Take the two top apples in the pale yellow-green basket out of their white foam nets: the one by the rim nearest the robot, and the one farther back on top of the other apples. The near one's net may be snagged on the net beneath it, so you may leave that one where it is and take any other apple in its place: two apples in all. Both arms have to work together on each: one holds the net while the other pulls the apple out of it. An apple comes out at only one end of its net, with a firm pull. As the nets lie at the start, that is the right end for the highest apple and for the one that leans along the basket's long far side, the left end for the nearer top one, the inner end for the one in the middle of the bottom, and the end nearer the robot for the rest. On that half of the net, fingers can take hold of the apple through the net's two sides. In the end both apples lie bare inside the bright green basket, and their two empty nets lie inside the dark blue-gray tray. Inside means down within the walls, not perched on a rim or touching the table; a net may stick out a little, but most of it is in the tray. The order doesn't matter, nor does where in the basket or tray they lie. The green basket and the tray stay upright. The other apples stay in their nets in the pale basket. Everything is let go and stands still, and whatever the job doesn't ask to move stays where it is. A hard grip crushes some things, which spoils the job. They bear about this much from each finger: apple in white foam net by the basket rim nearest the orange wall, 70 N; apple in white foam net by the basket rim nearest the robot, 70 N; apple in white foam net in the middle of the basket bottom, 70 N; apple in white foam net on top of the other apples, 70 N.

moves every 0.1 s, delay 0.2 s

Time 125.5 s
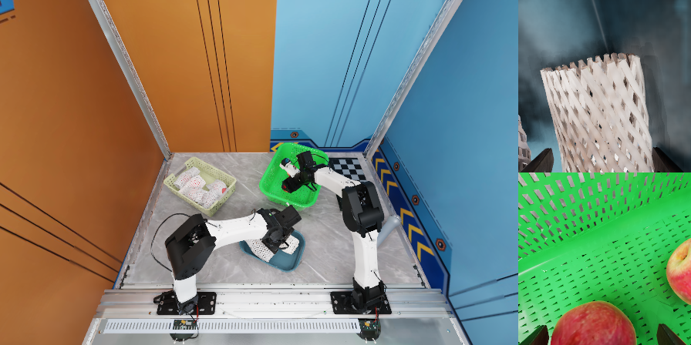C549 R536708411465584542575498566078 L523708340522595524566467568075

R511427489503500501500 L499433494504500495500
R512442487 L498436493503500495500
R512461484 L498450492502500496500
R511469485 L498460492502500497500
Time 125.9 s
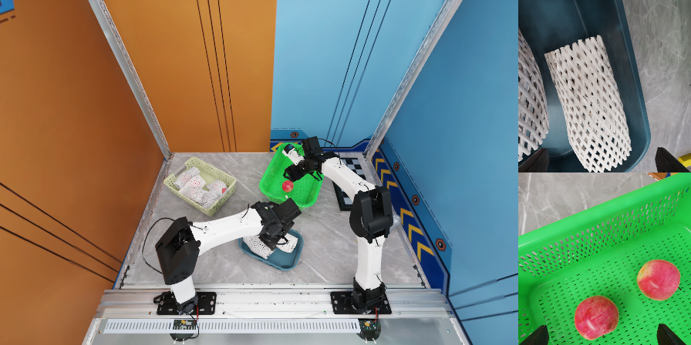C549 R536687412463580548575495566078 L521697340522594526566466567080

R509480488498499500500 L501474494501500497500
R507486492 L504481496501500497500
R506491495500499500500 L507484498502500496500
R505493496 L509485500502500496500
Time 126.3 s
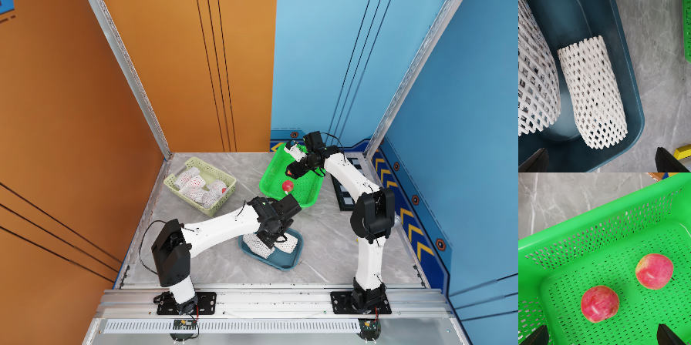C549 R538681409464582545575497566078 L518689338520595525567468567080

R505496497499499500500 L511487501502500496500
R504498498 L511490501502500496500
R504499498 L511491501501500496500
R504498499 L511490501502500496500
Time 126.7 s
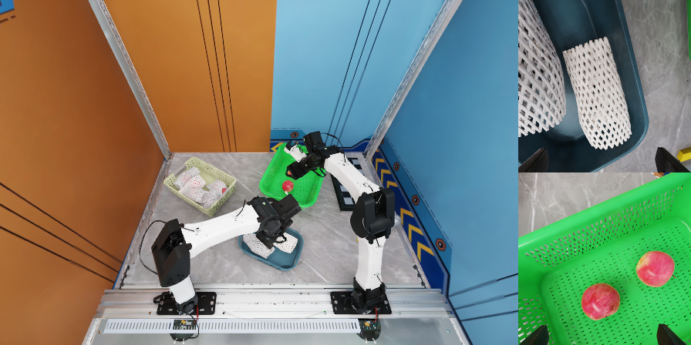C549 R538681409465583544575497566078 L518689338519595525567469567080

R504498499 L511489501502500496500
R504498499 L511488501502500495500
R504498499 L511488501502500495500
R504498499 L511488501502500495500
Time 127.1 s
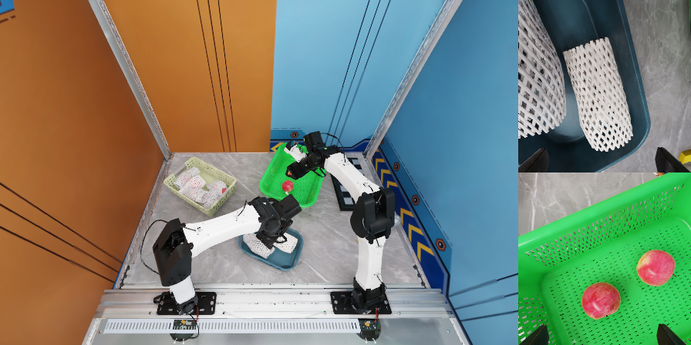C549 R538681409465583544575497566078 L518690338518595524567470568080

R504498499 L511488501502500495500
R503498499 L511488501502500495500
R502498498 L511488501502500495500
R500498498 L509490501502500496500
R499498498 L506494501
R499498498 L503497501
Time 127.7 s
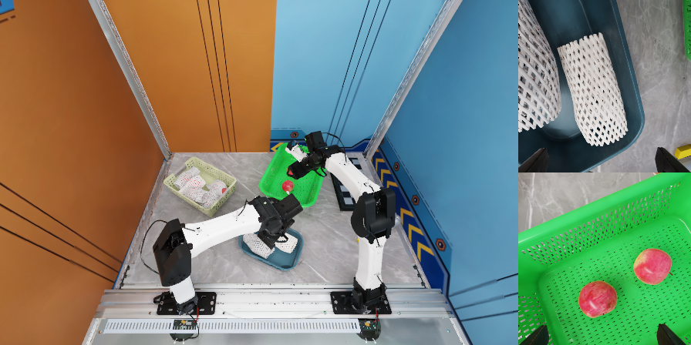C549 R539681409465583544575497566078 L520688338520595525567468567080

R499498498 L501498501
R499498498 L501498501
R499498498 L501498501
R499498498 L501498501
R499498498 L501498501
R499498498 L501498501
R499498498 L501498501
R500498498 L501498501
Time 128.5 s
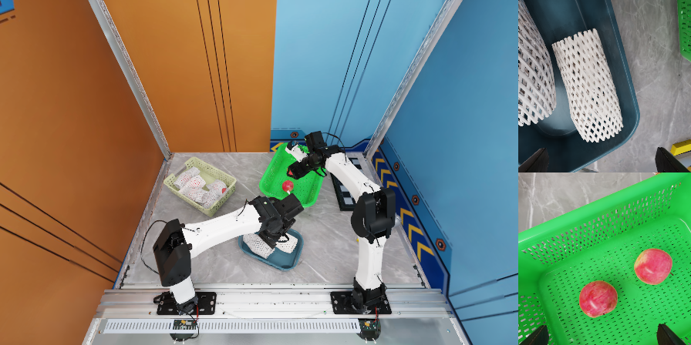C549 R539682409465583544575497566078 L520688338522594526566467567080

R500498499 L501498501
R500498499
R500498499
R500498499
R500498499 L488499500496498500460
R500498499 L475498499492496499460
R500498499 L461498497488495499460
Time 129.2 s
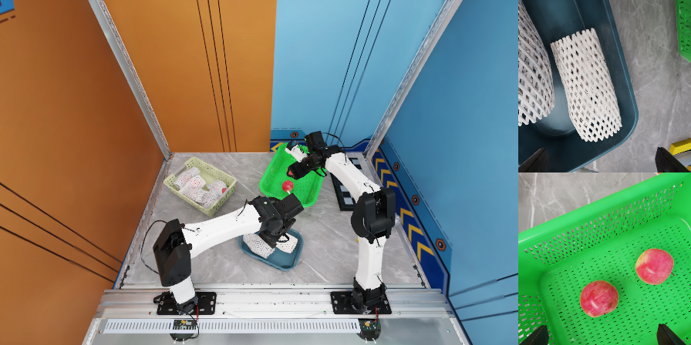C549 R539682409464583543575498566078 L521687338522594526566466567071

L449498495485494500470
R500498499 L445500490483495500478
R500498499 L460503487485499501493
L460507484485500501500
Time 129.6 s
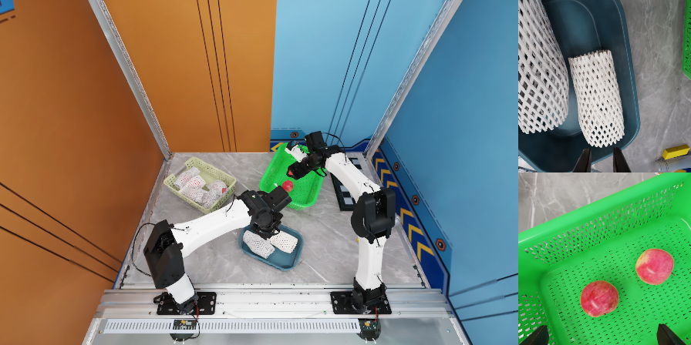C549 R539682409464583543575498566078 L511686341523595520559470575014

L458508484485501501500
L449509485483499501500
L459505486487500500500
L462507484487501500500
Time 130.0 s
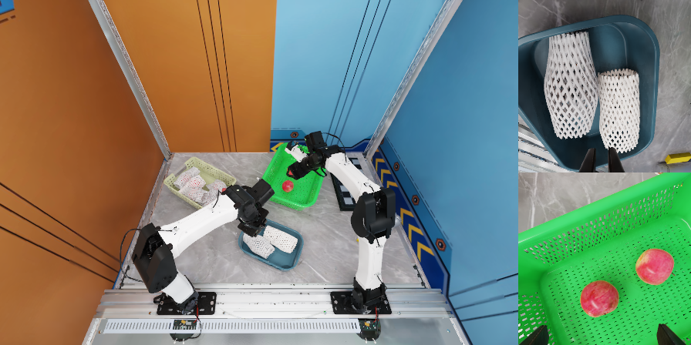C549 R539682409464583543575498566078 L500686340522597510555479581010

L460510482487502500500
L453512484486501499500
L462509485489501500500
L465512483488502499500
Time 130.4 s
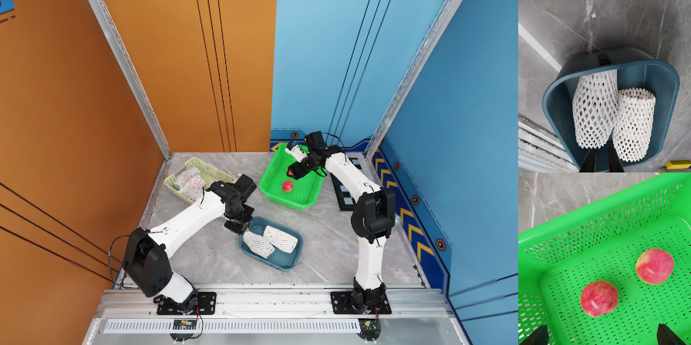C549 R539682409464583543575498566078 L488688341523597503551485584010

L465515483488502498500
L464517483487501498500
L472526484490502499500
L484534484493504498500
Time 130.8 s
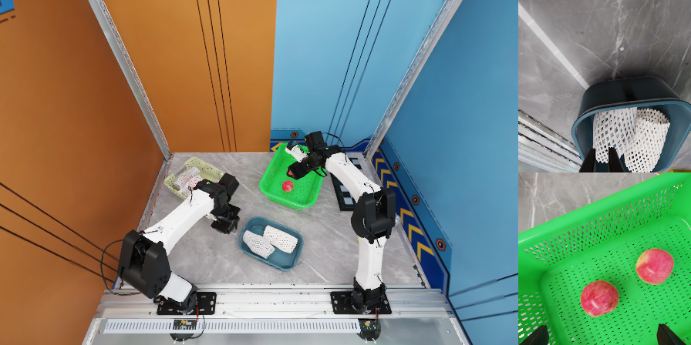C549 R539681408464583543575498566078 L476691341523597496548492587010

L492529485495504498500
L498531492497503497500
L503533497499502497500
L506534496498502498500
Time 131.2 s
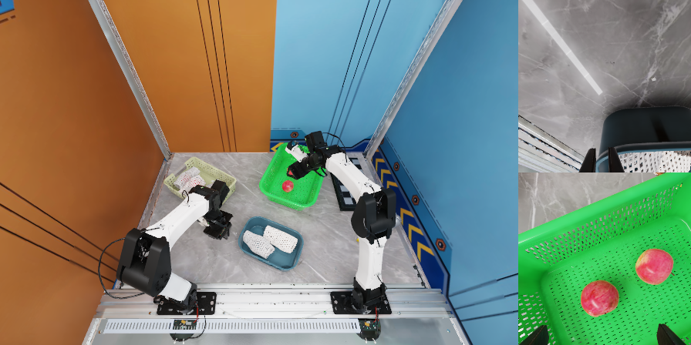C549 R539681408464583544575497566078 L470700338522597490549498587010

L509531495497501498500
L514519496
L517512494498500498500
L518508492496500499500
